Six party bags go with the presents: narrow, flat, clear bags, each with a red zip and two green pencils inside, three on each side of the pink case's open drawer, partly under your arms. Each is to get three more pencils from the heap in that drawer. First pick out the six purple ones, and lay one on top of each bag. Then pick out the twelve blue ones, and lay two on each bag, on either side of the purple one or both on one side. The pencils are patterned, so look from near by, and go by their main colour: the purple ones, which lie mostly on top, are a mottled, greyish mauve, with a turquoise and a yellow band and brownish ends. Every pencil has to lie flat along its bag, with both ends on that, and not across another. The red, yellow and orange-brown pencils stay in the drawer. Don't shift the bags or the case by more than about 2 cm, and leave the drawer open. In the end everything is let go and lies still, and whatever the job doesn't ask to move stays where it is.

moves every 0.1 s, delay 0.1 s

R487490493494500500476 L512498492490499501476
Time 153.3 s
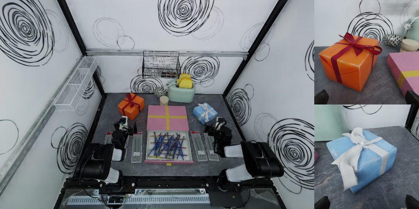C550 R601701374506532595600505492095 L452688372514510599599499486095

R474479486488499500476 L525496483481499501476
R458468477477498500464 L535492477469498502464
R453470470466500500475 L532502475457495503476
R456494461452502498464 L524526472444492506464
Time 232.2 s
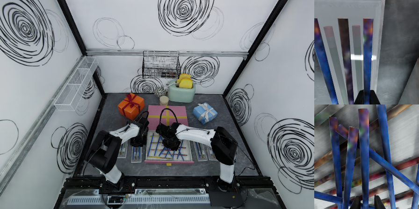C550 R523715333503600504587499450019 L471719338500600500600500504006

hold
R500500500500500500480 L500500499500501500514
R500500500500500500480 L500499499500501500505
R500500500500500500494
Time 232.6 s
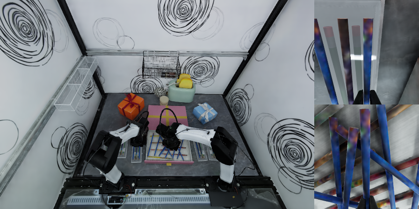C550 R523715333503600504587499450006 L471719338500600500600500504011

R500500500500500500495
R500500500500500500495
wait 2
R500493500 L500493500
R500485500 L500486500
R503467501499499500495 L501470501
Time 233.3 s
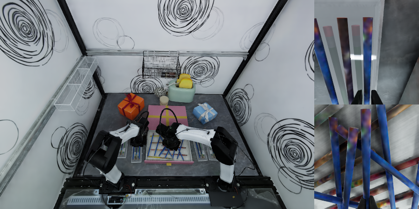C550 R523715333504600504587499450006 L470719337499600499600501503011

R506450503500497501495 L503453504
R521440510499483502495 L516437509503501499500
R539438513498469502495 L525431508501502499500
R555447516496462502495 L538444507499504500500
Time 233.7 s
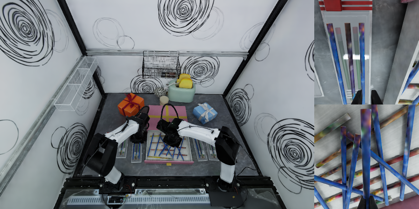C550 R526706335504600503589498455006 L474706340501600502600499502011

R561459516496458502495 L544460505497503502500
R550474510496464502495 L538483502494501503500
R540484504496471502495 L530495501494498503500
R520489498497479503495 L514498499496496502500
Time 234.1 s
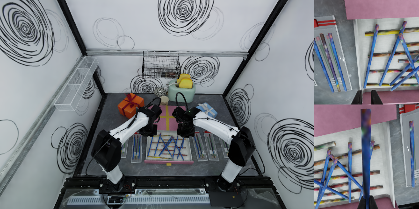C550 R545696343504600502598497481006 L489693344501600502600499494011

R506490495498485504495 L506497500498496501500
R498489494500490504495 L502496499499497500500
R497489494500494504495 L503496501
R497489494500496504495 L503496501
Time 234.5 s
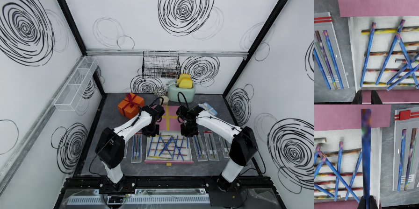C550 R549696344504600499600496493006 L490694344499600500600500496011

R498489495501497504495 L503496502
R498490496501498504495 L503497501
R499493497 L502499500
R499498498
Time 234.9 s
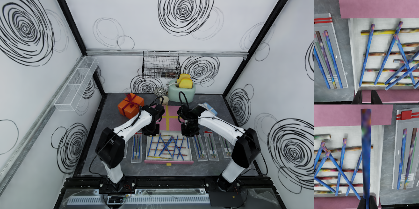C550 R548693343501600500600499496006 L491693344500600500600500497011

hold
hold
hold
hold
R514504499 L512503493500505500510
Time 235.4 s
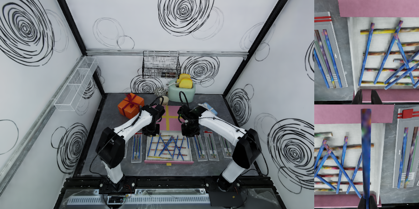C550 R548693342500600500600500497006 L491693344500600500600500497011

R529507497500499499495 L523506485500510500510
R549512495501497500495 L537512478501522500505
R559513496502496501495 L544517476501531500500
R559522497503493502495 L542522480501538499500
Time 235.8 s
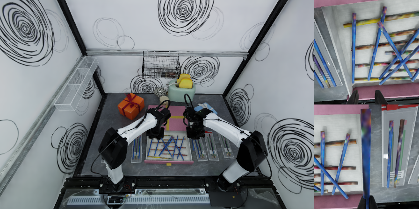C550 R560697339502600496600498496006 L499694338499600499599500483020

R554531499504490502495 L537525484501541499500
R538538503504489502495 L528529491502537499500
R524539508505490502495 L522533494502533498500
R509532513507492502495 L513535498502522499500
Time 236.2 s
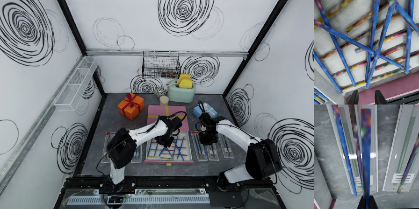C550 R579707334502600494600498498006 L511701332499600499585500448020

R502528515507494502495 L507533501502514499500
R499522515506496501495 L505526504502508498500
R499520513504498501495 L505521505502505498500
R499516510 L505517506502503498500
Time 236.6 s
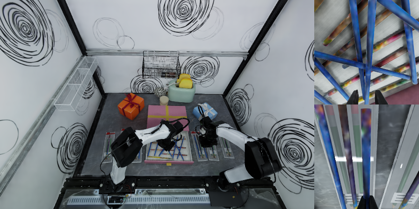C550 R580715334501600497600499505006 L513710331499600499578500437020

R499514509 L505515505
R500509507 L502512503
R500507506 L500508501
R501505505 L499506500
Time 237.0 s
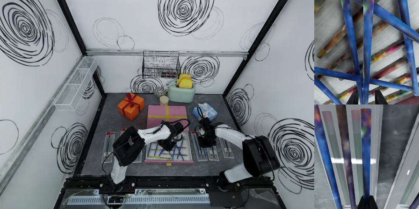C550 R580718336501600499600499505006 L515713332501600500577500436020

R501505504 L498506500
R501505503 L497505500
R501505502 L497506499
R501504502 L497505499
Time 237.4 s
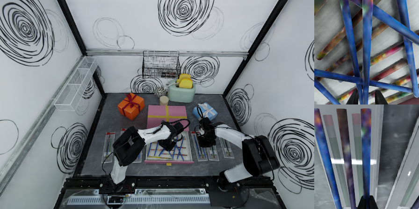C550 R580719336500600500600500505006 L515714332501600500577500436020

R501502502 L499502500
hold
hold
hold
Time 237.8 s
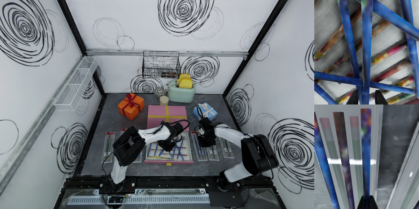C550 R580719337500600499600500505006 L515714332501600500576500435020

hold
R500500499500500500514 L499500501500500501480
R500500499500500500505 L499500501500500501480
L499500501500500501494
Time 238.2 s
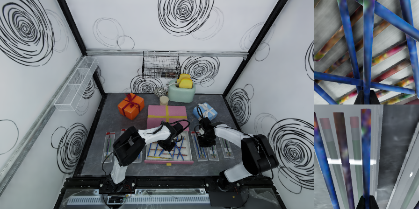C550 R580719337500600499600500505011 L515714332501600500576500435006

L500500500500500501495
L500500500500500500495
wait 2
R500493500 L500493500
R500486500 L500487500
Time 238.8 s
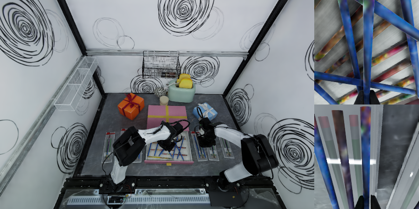C550 R580720337501600499600499505011 L515714332501600501576500435006

R498472501 L498472501
R496457504 L498459502
R484442507502502501500 L488451506500487499495
R473436504501503500500 L478448509500475499495
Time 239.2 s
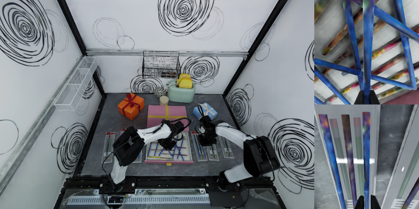C550 R579713338500600500600500505011 L515709333499600500576500435006

R457445501499505499500 L465453513500463500495
R447456498497508499500 L460461514500458500495
R445474497495510498500 L455471515500458500495
R447486498495511497500 L452477517500459500495
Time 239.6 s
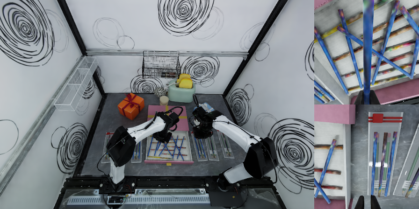C550 R564696342498600504600502506011 L506698338499600499593501462006

R459493499496510498500 L458483515501468499495
R468494500498509498500 L464488511501477499495
R483495501499508499500 L479492503500488499495
R492496500499506499500 L489493498500494499495
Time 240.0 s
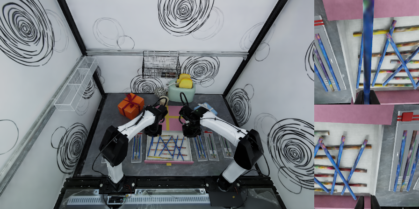C550 R550694342500600500600500501011 L493694345499600499600501493006

R498496499499504499500 L496493496501497499495
R498496499 L497493496501497499495
R498496500 L497493496501497499495
R497496501 L497493496501498499495
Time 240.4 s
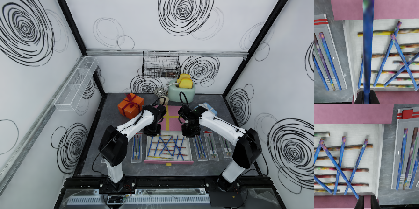C550 R549694342500600500600500498011 L492694345498600499600501495006

R497497500 L497494497
R499499500 L498496498
hold
hold
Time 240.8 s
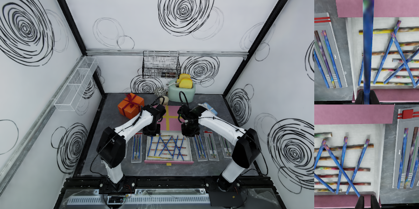C550 R548693342500600499600500497011 L492692344499600500600501496006

hold
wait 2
R495503493501497500505 L485502499
R489506486501494500505 L471504497
R480514478500486500500 L450507495501500499495
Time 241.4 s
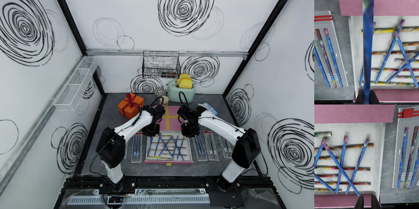C550 R548693341501600499600499498013 L489693343498600498600502498006

R476521475500480500500 L441507497502501498495
R477527479500476501500 L437511498503503498495
R479532484500473501500 L438515500503504498495
R485535492500478501500 L441524501503506498495
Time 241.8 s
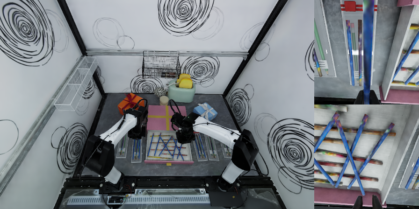C550 R541699333502600498599498517015 L467697340498600497600502505006

R489535496501484501500 L443530502504507498495
R493530500501491502500 L458534505505508499495
R495526502502494502500 L471536508505509499495
R495521503502496502500 L487531513506509499495
